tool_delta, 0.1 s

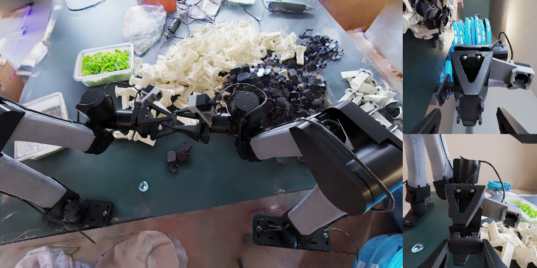R -83 454 294, -100 0 10, 10 -10 99, 42. L -102 457 290, 99 0 -10, -1 -100 -8, 67. Camera 632, -3 87 48, 100 4 0

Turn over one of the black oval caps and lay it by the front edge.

R500501500500500500490 L506504503499501502500
